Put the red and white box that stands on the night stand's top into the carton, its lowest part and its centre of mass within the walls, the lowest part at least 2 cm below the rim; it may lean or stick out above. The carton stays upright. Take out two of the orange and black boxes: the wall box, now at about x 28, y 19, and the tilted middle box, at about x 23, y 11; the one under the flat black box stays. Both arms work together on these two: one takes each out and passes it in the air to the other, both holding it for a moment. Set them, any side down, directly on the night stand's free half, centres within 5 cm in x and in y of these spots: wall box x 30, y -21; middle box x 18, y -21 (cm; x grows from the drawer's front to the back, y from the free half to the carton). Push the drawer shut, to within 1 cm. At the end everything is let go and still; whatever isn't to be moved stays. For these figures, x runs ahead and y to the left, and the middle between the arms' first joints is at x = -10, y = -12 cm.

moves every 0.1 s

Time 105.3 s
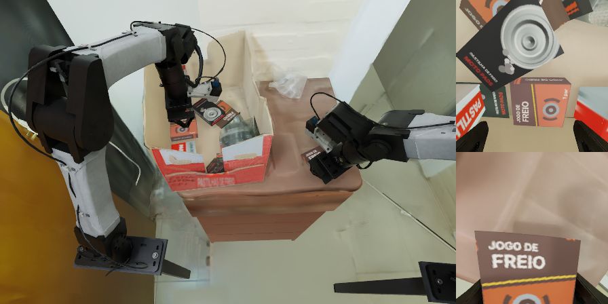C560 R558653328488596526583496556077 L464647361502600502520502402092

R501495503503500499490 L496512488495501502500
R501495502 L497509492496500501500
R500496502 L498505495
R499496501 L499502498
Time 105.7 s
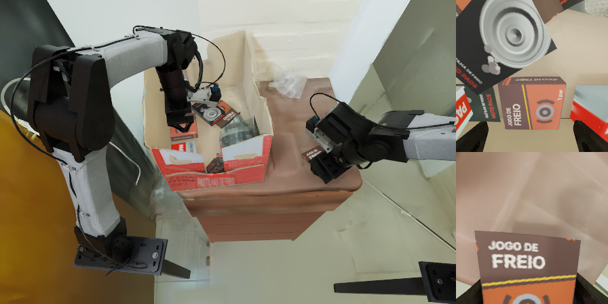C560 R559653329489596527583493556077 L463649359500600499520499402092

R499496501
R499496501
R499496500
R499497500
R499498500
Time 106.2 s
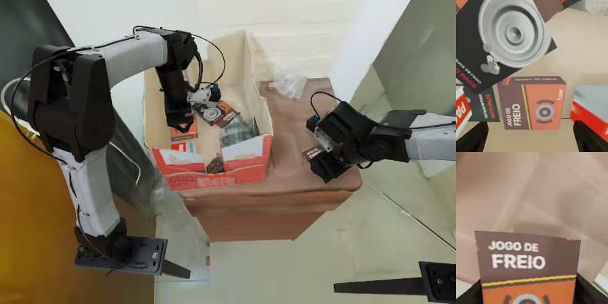C560 R558652329489595528583493556077 L463649359500600499520499402092

hold
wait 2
R500506500 L500499500502500499500
R500511499499500499490 L499498500504501499500
R501515498 L497509497501501499500
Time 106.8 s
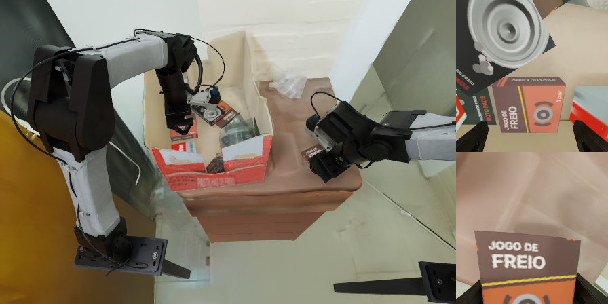C560 R558652329488595529583494556077 L462652358500600498520498402092

R502518497 L497515497499501500500
R502519497498500497490 L498513499
R503521497498500497490 L500513499
R503520497497500497490 L505507498502502499500
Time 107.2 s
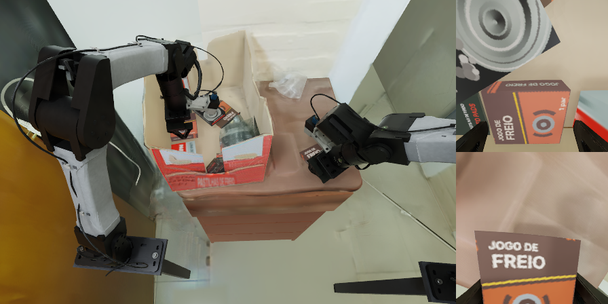C560 R557653329486594530583494556077 L462656357500600498520498402092

R505519496497500496490 L509500497504503498500
R505518496497500496490 L507507496502502499500
R505517497497500496490 L504514495499501500500
R505516497497500496516 L504510495
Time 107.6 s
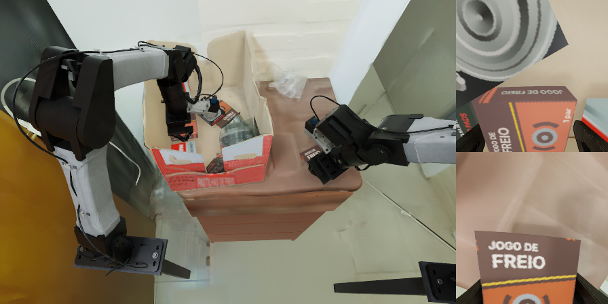C560 R557654329487595530583494556078 L462659357500600499519499402092

R504516497497500496516 L504507495
R504513498498500497512 L504505496
R503509498 L503504496
R498494502501500501500 L503503497
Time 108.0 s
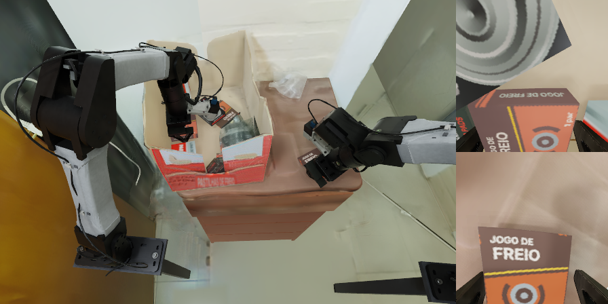C560 R558657329489595529582493556091 L461660357500600498519498402092

R494481505503500503500 L503503497
R496479503502500502500 L503502497500501500463
R498476501500500501500 L503501498500501500463
R497465502 L501500498500500500480
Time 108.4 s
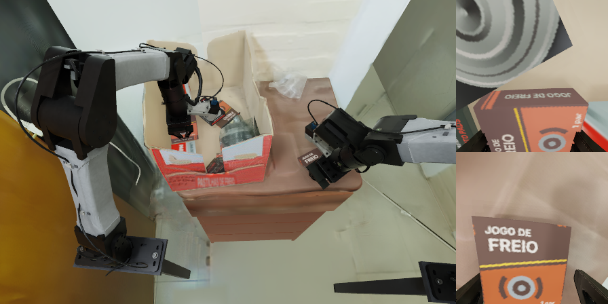C560 R560656327492596525582492556091 L461660357500600498519498402075

R495454504502500503500 L499499499500500500481
R493457506503500504500 L499499499500500500481
R490466509504500506500 L500499499500500500481
R492476507504500505500
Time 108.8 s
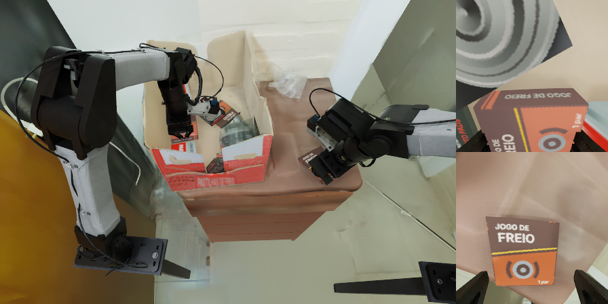C560 R560650327493597525582492556091 L461660357500600498519498402075

R494481505503500504500
R494481505503500504500
R495481505503500504500
R495483505503500504500
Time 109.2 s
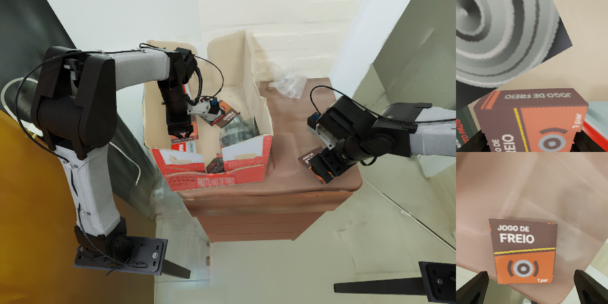C560 R559648328491596526582492556091 L461660357500600498519498402075

R496488503502500503500
R498495501
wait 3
L503479504503500498490
L506458508506500497490
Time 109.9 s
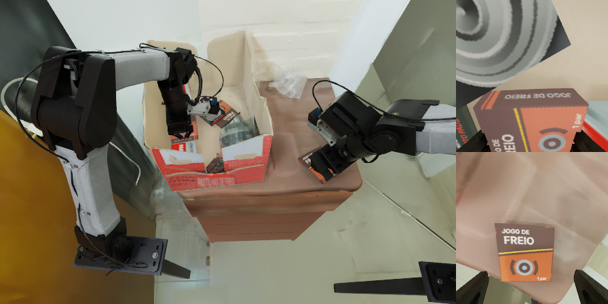C560 R558645329489595528582493556091 L461660356500600496519497402075

R504487511496504511500 L509444509508500496490
R507473522492508522500 L513433516512500494490
R506460529490510531500 L519418520518499487490
R501454528490509535500 L524409516521499481490
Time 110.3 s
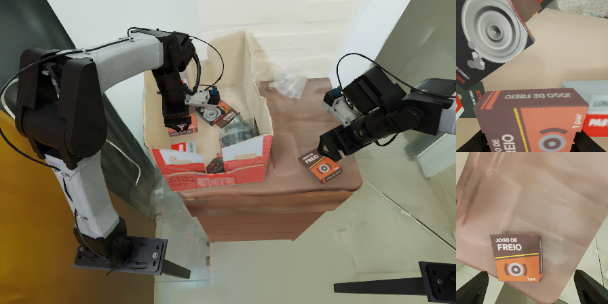C560 R562637337474593525587512547091 L464645355504600501518500402075

R494455522489506537500 L526401511522495474490
R491456520487506538500 L528397508521491469490
R490462521485506538500 L535400501517489465490
R490467522484507538500 L542403494514487462490
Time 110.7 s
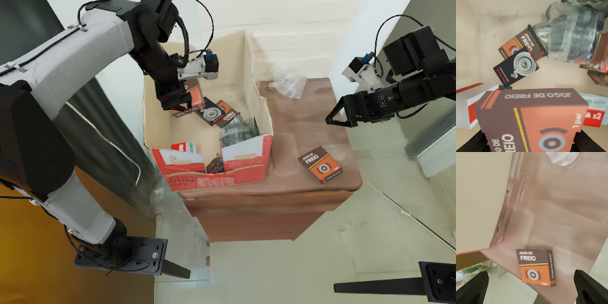C560 R564623346444580521580547536091 L473620355530594518527510404075

R491465521484507538500 L549414492510488459490
R492464521482507538500 L555421492509489458490
R494467520481507538500 L566435489506495457490
R496470518479507538500 L572449485503499457490
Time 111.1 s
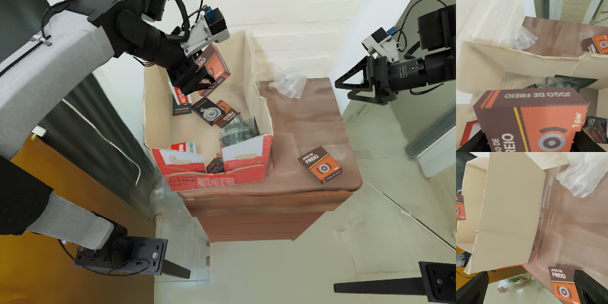C560 R564608357419553524558577525091 L492599355562570535539512409075

R498471517477506538500 L580469487499504460490
R500474516475505537500 L583485489496507462490
R501480514471504536500 L583487489497509464490
R501485514468504535500 L582490490496510466490
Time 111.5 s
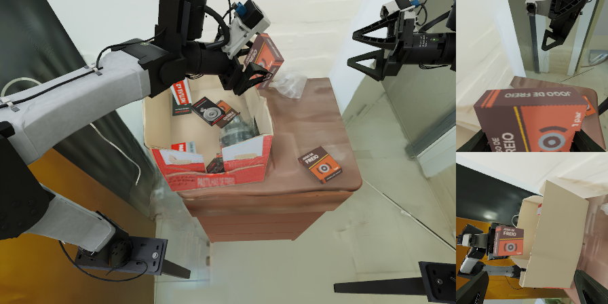C560 R564588366405515529522595524091 L522593354588534533533505406075

R484494498467497528500 L580484490497510466490
R467503485467491520500 L578476492499510465490
R462513478472489510500 L548481494497506477490
R460517475479488504500 L519488498494502490490
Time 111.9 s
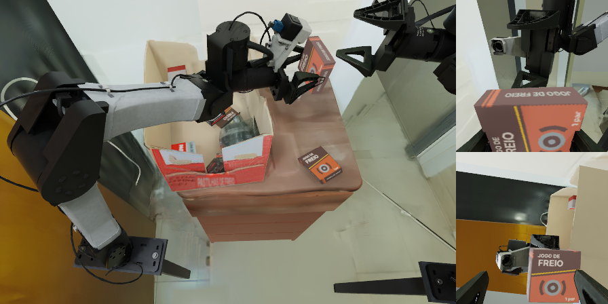C560 R555580363402498521499600507091 L546593350597506522522496403075

R476520486486493501500 L501479504498499494490
R489520496491497500500 L498472506502498493490
R497520501493499499500 L498471506504498494490
R498521502494499499500 L498472506504498494490
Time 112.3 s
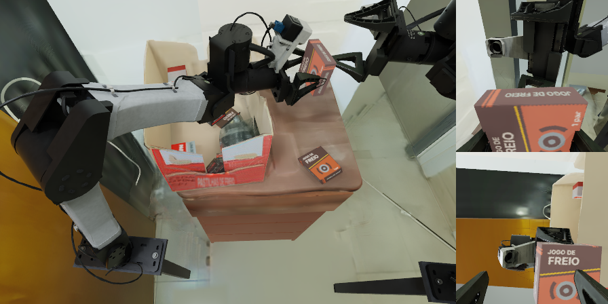C560 R551580360402497517497600501091 L546593350597506522522492403075

R498521502495499499500 L498473506504498494490
R498521502495499499500 L498473505504498495490
R498521502495499498500 L498477505504499496490
R498516501496499499500 L498480504504499496490
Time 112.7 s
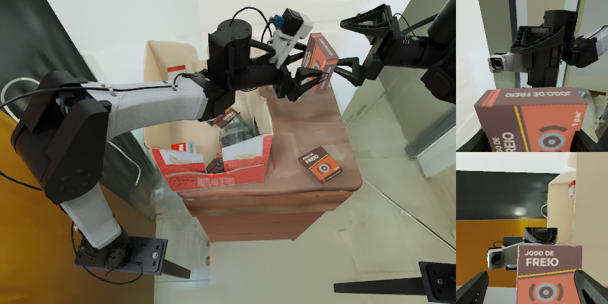C560 R551584360401498517498600498091 L547590350598503522522493403075

R499507500 L499486502503499498490
R499502499 L498491501
L498494501
L498497501
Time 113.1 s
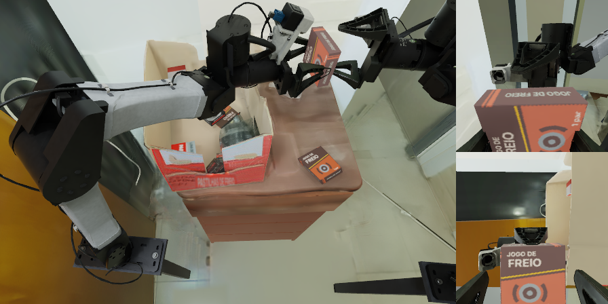C560 R551586360401499516498600496091 L547587350598501522522495403075

hold
hold
hold
hold
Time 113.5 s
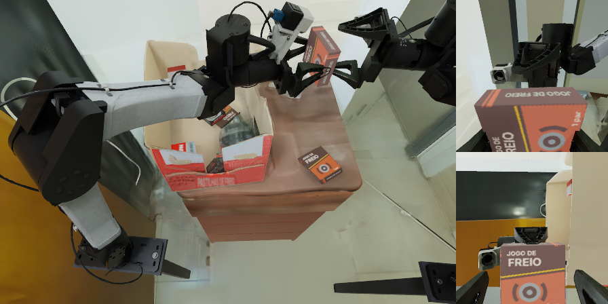C560 R551585360401499516498600497091 L546587350597501522522494403075

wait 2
R494500495500498500500
R487500489500497500500
R483500486500496500500
R484500486500496500500
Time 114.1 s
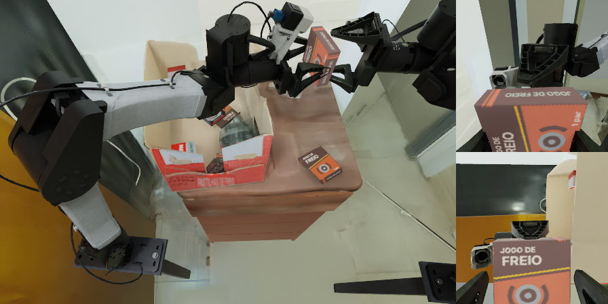C560 R546586357401499512498600496091 L546587350597501522522495403075

R488499490500497500500
R491499493501498500500
R496499496
R499498499
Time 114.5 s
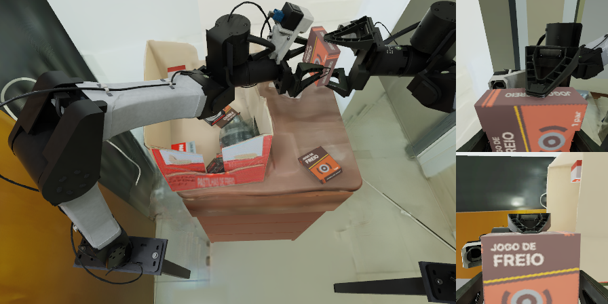C560 R543586354400499509498600496091 L546587350597501522522495403075

hold
R501498501
hold
R501498501
R501498501501500500463
R501498501500501500463
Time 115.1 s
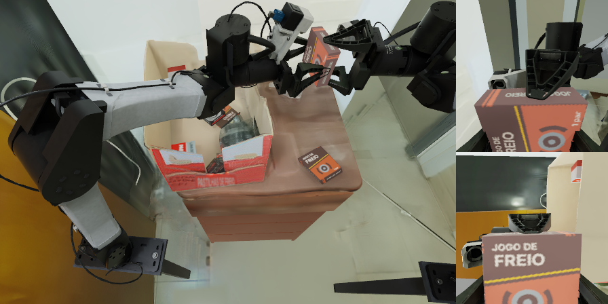C560 R543586354400499509498600496080 L546587350597501522522495403075

R500498501500500500475
R501498501500500500475
R501498501500500500475
hold
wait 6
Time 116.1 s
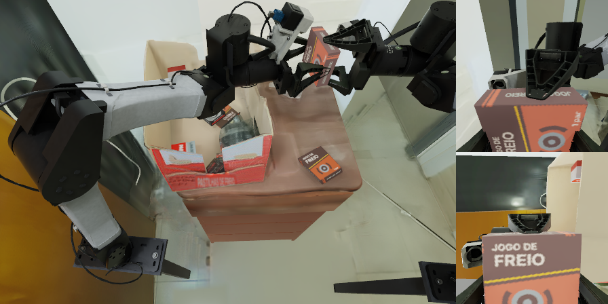C560 R543586354400499509499600496080 L546587350597501522522495403075

hold
hold
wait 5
L500500499500500500518
L500500499500500500518
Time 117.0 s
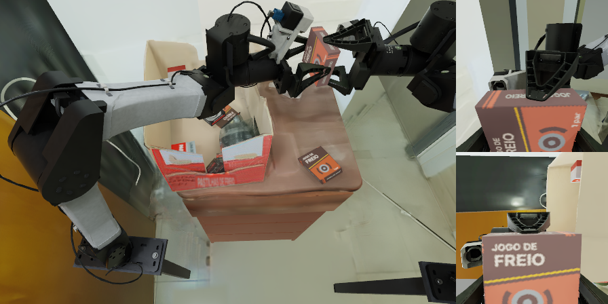C560 R543586354400499508499600496080 L546586350597500522522495403085

L493497500500499499513
L487500502
L484508502498499502500
L484516499496499503500
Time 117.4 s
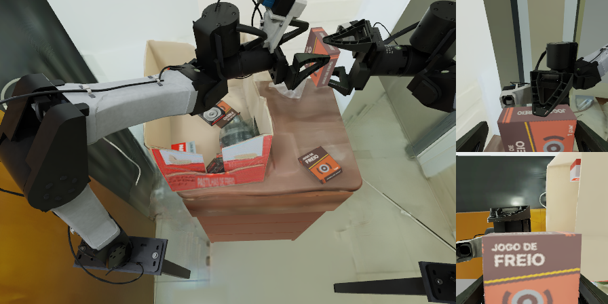C560 R543586354400499508499600495080 L542578351597495525525499403092

R518497504503501499490 L476523493495500504500
R537495507504502499490 L467526490494501505500
R540512512508501488490 L461523486494502505500
R534529513511498478490 L460520484494504504500
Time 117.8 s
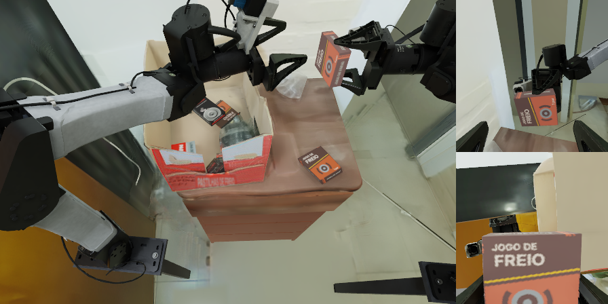C560 R553593358401511510510598483080 L530576349596494528528500404092

R515530503524491473490 L461522483494505505500
R501524501537485472490 L462525483492505506500
R500533505540484469490 L463527483492505506500
R503542510539486467490 L463525483492505505500
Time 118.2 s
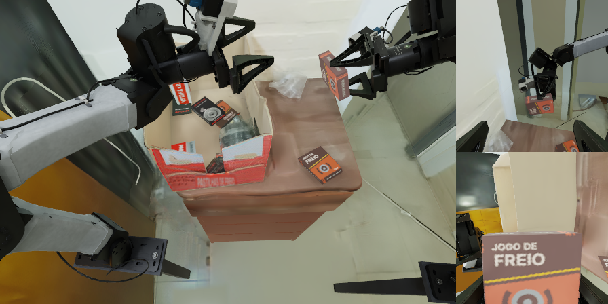C560 R556603357409542503542591499080 L515573345596494528528501404092

R505548511535486464490 L478528487492505505500
R507550512531488462490 L493530491491506505500
R509550513528489461490 L503534495490505505500
R511551512525490460490 L504536498490504505500
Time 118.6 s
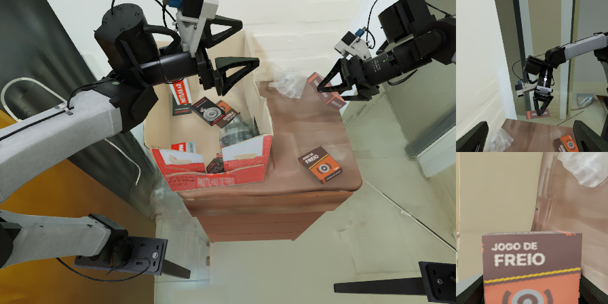C560 R556618358431572508571565527080 L511572343596493526526502403092

R515555509521491459490 L504535499490503505500
R518559507519492457490 L504534500490503505500
R520561507518493457490 L504528501491502504500
R521564507517493458490 L504520501494502503500
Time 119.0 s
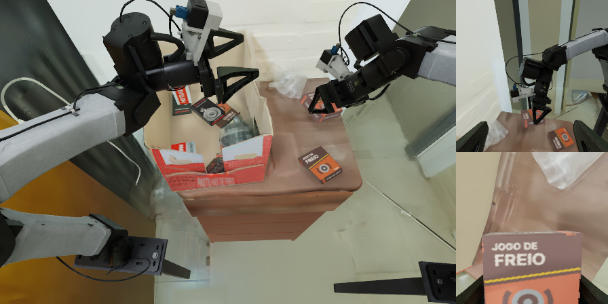C560 R557634360462590519585527544080 L511578342597498524524497403092

R521566505513495467490 L502511500496501501500
R521568502508497475490 L502504500
R520555499503499483490 L502502500
R516540496501500488490
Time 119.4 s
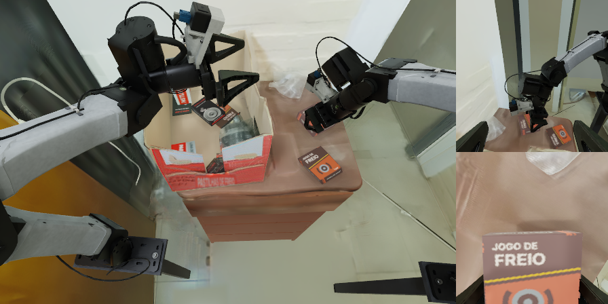C560 R559651361480594526587505549080 L511581343597500524523494403092

R511527495500500492490
R507522494500499494490
R506522493499499495490
R507523491498499495490
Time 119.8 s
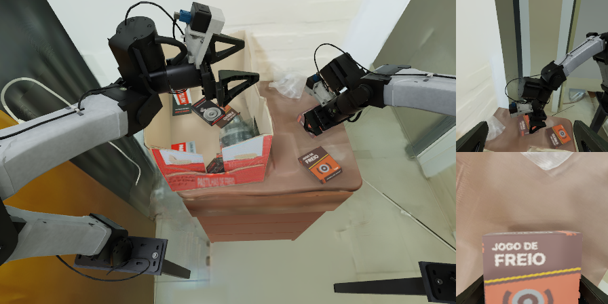C560 R560654362481594528588503548080 L511581343597500524523494403092

R507520491498499495490
R506516491498499495490
R506513492498499495490
R506512492498499495490
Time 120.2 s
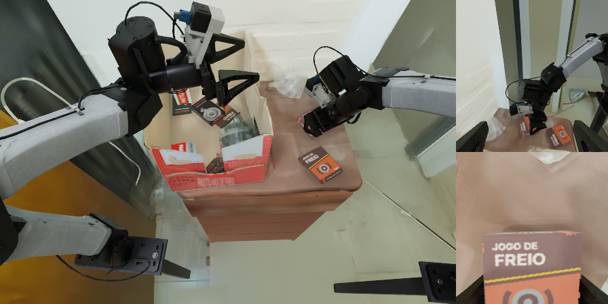C560 R560655362481594528588503548080 L511580343597500524523494403092

R506513493499499496514
R506512493499499496512
R505511493498499496510 L501500500
R504508494498499497500
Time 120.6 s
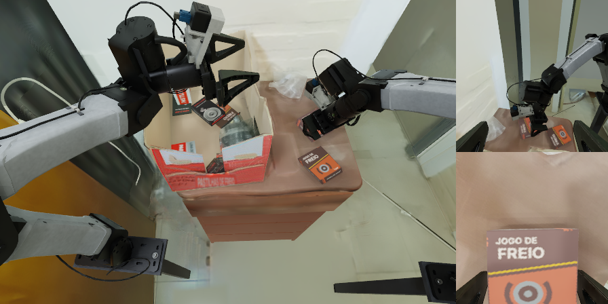C560 R561657361483594528587501549091 L511580343597500524523494403092

R500493500501500500500
R498479504503500502500
R498473504503500502500
R497466504503500502500
